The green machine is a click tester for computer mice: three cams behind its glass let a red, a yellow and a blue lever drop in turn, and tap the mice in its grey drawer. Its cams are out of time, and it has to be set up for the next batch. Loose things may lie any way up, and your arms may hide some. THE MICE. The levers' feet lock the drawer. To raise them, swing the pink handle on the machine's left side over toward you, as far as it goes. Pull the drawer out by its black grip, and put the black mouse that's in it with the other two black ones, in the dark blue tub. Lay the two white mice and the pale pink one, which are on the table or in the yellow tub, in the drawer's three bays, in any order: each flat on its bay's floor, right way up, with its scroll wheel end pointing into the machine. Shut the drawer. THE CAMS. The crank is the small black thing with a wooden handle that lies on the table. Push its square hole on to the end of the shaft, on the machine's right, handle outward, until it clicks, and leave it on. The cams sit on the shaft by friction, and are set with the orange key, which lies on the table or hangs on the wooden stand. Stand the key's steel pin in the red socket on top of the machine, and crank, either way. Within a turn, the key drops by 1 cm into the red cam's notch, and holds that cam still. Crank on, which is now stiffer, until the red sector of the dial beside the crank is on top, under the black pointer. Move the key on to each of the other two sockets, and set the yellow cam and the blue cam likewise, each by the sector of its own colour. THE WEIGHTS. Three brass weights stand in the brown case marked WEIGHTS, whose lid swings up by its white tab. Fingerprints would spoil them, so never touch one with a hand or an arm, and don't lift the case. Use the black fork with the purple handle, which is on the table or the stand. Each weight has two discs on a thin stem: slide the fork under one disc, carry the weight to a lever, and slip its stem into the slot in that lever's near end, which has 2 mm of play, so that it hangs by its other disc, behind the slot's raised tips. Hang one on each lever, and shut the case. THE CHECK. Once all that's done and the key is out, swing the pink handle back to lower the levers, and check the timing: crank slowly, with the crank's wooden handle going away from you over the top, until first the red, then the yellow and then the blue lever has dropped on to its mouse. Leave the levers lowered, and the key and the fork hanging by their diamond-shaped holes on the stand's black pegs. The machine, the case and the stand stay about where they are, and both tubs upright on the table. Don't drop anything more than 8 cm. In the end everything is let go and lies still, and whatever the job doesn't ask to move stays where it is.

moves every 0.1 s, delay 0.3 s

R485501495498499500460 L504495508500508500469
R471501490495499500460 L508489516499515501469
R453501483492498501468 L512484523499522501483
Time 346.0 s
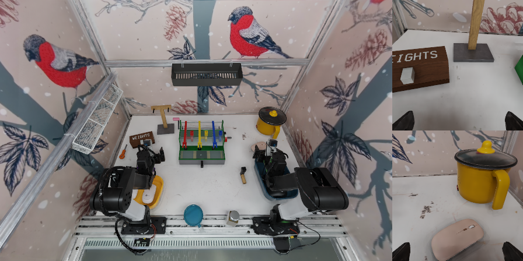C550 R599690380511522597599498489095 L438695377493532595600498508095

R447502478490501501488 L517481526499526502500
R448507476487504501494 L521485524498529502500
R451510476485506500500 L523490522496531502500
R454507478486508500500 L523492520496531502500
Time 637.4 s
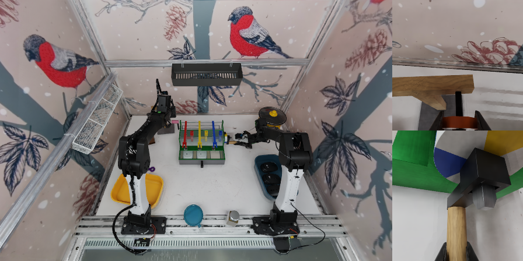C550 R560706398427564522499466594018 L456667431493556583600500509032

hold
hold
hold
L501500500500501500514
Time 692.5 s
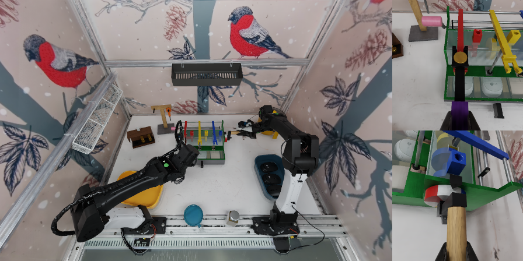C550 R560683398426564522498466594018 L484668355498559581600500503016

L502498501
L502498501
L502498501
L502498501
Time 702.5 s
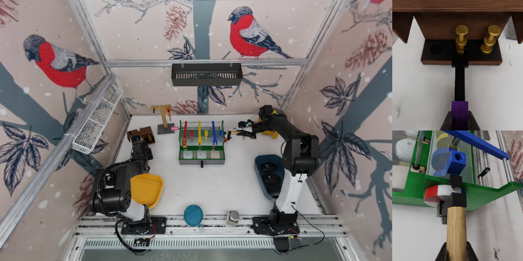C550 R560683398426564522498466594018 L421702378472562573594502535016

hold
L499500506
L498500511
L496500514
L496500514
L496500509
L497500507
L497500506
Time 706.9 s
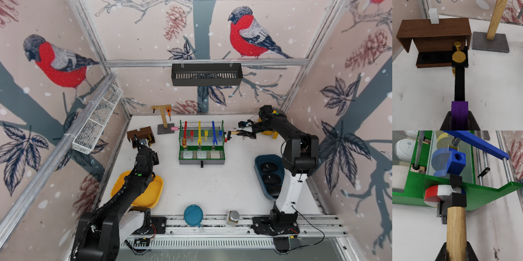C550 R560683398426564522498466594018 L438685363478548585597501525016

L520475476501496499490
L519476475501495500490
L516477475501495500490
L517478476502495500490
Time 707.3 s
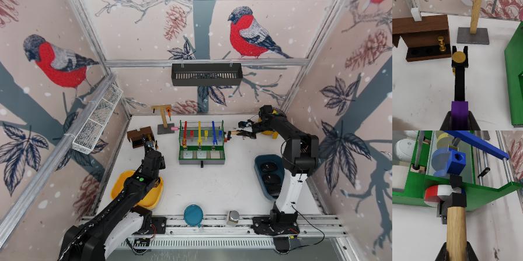C550 R560683398426564522498466594018 L450679356483550585598501519016

L517479477502494500490
L516481479502494500490
L518483481502494500490
L518486481502494501490
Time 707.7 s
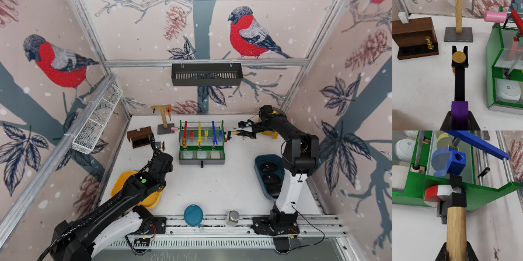C550 R560683398426564522498466594018 L463672349489551585599500513016

L517486483503495501490
L519487486504495501490
L520487488504495501490
L519488490505496501490
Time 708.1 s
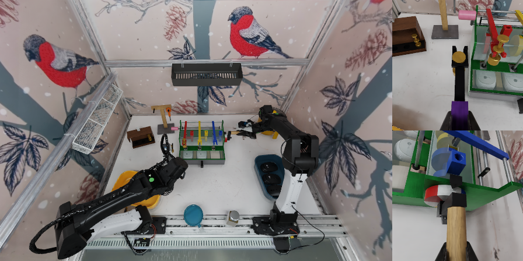C550 R560683398426564522498466594018 L475669343492553584600500509016

L522489491505497500490
L522490491506498501490
L521490493506498501490
L524491493506499501490
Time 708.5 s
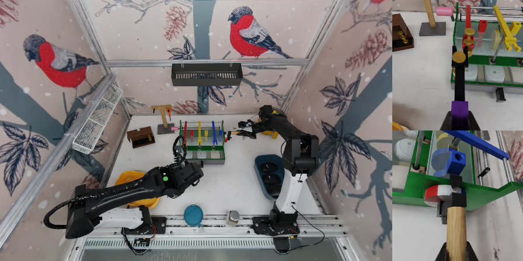C550 R560683398426564522498466594018 L486669340494554584600500507016

L525490494506499501490
L523490495506499501490
L520490502505499501490
L514490508504499502490
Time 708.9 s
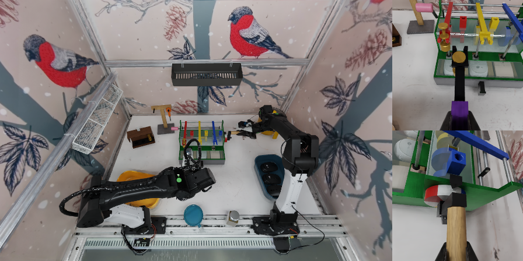C550 R560683398426564522498466594018 L497669338498554584600499503016

L511489510503499502490
L506491513502499502490
L499493515500499503490
L495495515500499503490
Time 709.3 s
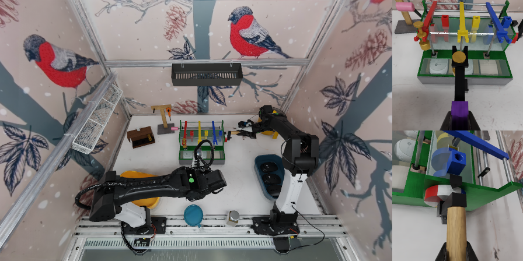C550 R560683398426564522498466594018 L505668338500554584600498501016

L496495510500500503490
L497496508
L498496508500500503490
L497496509
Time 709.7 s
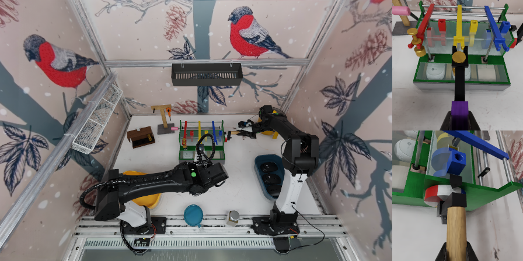C550 R560683398426564522498466594018 L506667343499556583600498502016

L497495510500499502490
L496495510
L496495507
L497495504
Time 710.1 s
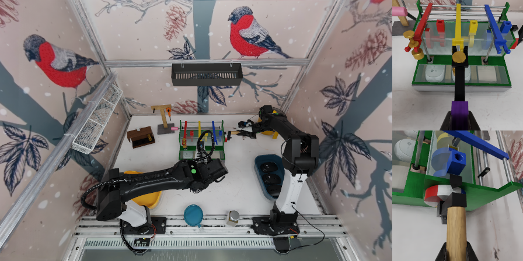C550 R560683398426564522498466594018 L506668345499558582600499502016

L498495501
L497495501
L496495501
L496495501
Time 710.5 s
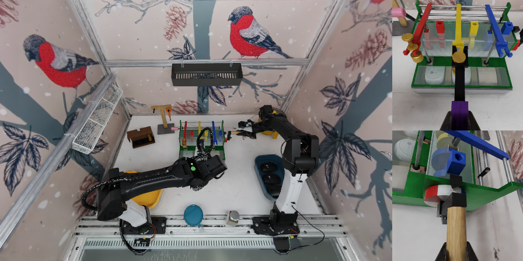C550 R560683398426564522498466594018 L506668347499558581600499502016

L496495501
L496495501
L496495501
L496495501
L496495501
L496495501
L496496501
L496497500
L496497500
L496497500
L496498500
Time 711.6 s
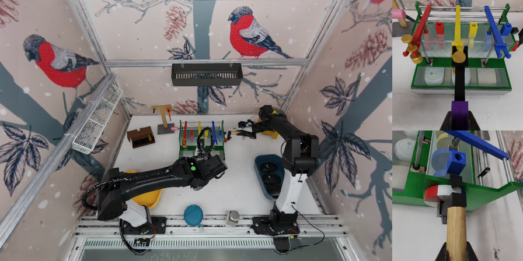C550 R560683398426564522498466594018 L506667347499558582600499502016

L497498500
L497498500
L497497500
L496498500
L496498500
L497498500
L497498500
L496498500
L497498500
L497498500
L497498500
L497498500
L496498500
L497498500
L497498500
L498499500
L498499500
L498499499
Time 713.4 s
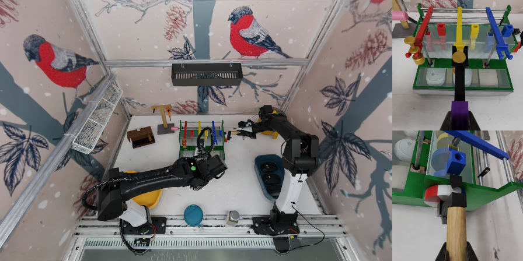C550 R560683398426564522498466594018 L506667347498557582600500502016

L499500505
L500500510
L500501514
L502502516
L504502511
L505502509
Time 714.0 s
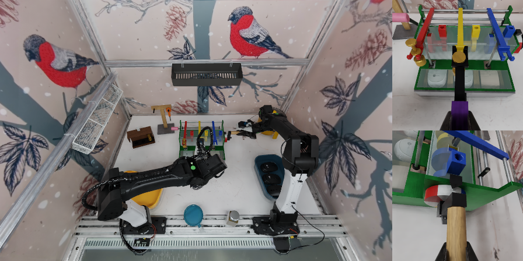C550 R560683398426564522498466594017 L505666349497557582600501503016

L506502509499502498490
L506503509498502498490
L506503510498502498490
L507503510499502497490
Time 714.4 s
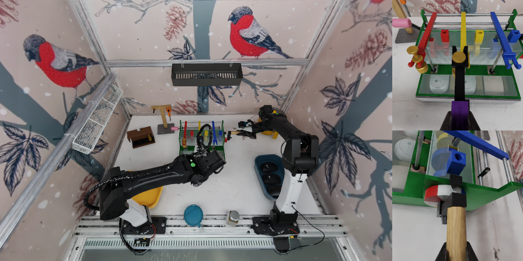C550 R560683398426564522498466594017 L504667352496556583600502504016

L507502510499502497490
L507501508499501496490
L506501507500501496490
L506500506500500496490
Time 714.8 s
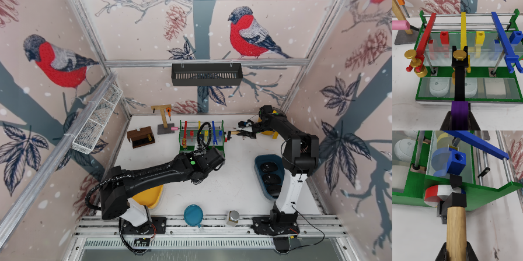C550 R560683398426564522498466594017 L504667354496557582600504503016

L506500506500500496490
L506500506500500495490
L506500505500500495490
L506500505500500495490
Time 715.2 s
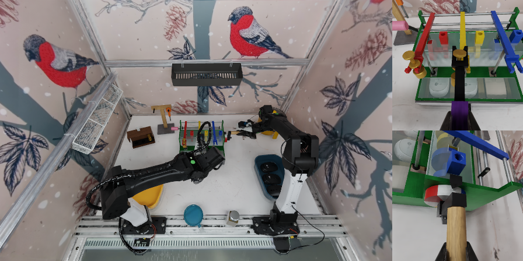C550 R560683398426564522498466594017 L504668355496557582600504502016

L506500505500500495490
L506500505500500495490
L506500505500500495490
L506500505500500496490
L506500505500500496490
L505500504500500496490
L506500504500500496490
L506500504500500496490
L505500504500500496490
L505500504500500496490
L505500504500500496490
L505500504500500496490
L505500504500500496490
L505500504500500496490
L505499504501500496490
L505500504500500496490
L505500504500500496490
L505500504500500496490
L505500504500500496490
L505500504500500496490
L505500504500500496490
L505500504501500496490
L505500504501500496490
L505500504500500496490
L505500504500500496490
L505500504500500496490
L505500504501500496490
L505500504501500496490
L505500504500500496490
L505500502500500496490
L504500499500500496490
L504500496500500496490
L503500494501500496490
L503500491500500497490
L502500488
L500500485
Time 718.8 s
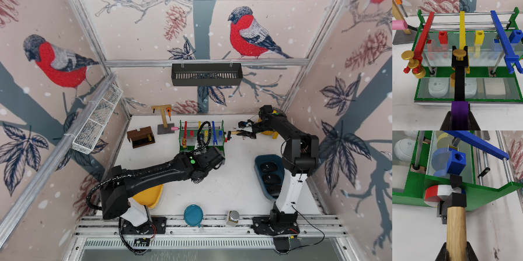C550 R560683398426564522498466594017 L504668355496557582600503503016

L499501482
L497501481
L494501482
L492500483
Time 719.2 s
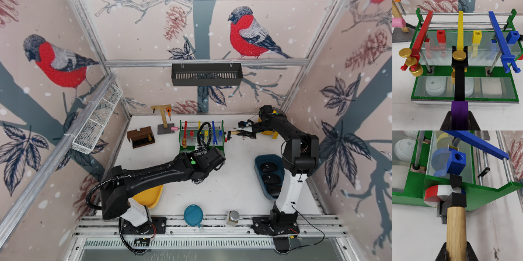C550 R560683398426564522498466594017 L506667353498557582600500502016

L490500484
L489499484501499503490
L488499484501499503490
L488498486501499503490
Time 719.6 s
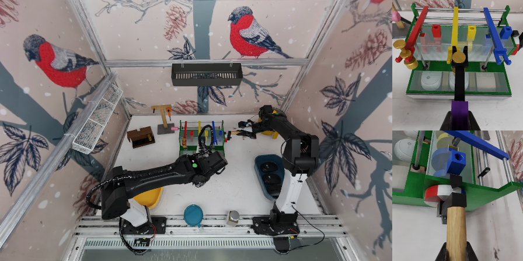C550 R560683398426564522498466594017 L508668350500558581600498502016

L487499489501499503490
L486500491501498504490
L486500492501499504490
L486500492501499504490
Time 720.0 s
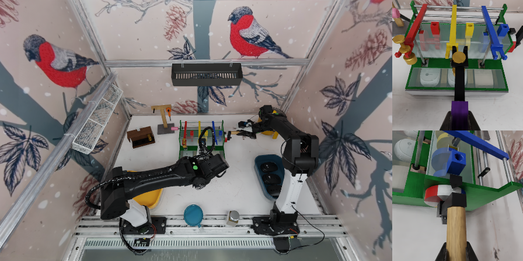C550 R560683398426564522498466594017 L508668348500558581600497502016

L487500492501499504490
L487500492501499504490
L487500492501499504490
L488500492501499504490
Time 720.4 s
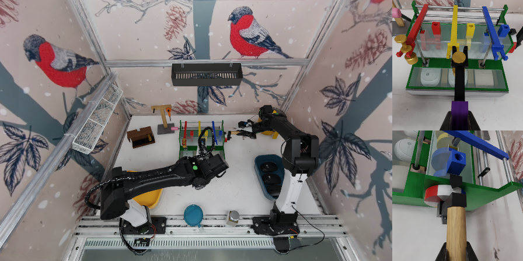C550 R560683398426564522498466594017 L508668348500558582600497502016

L488501492501499505490
L489500493500500504490
L490501494500500504490
L491501495500500503490
L491501495500500503490
L491502495500500503490
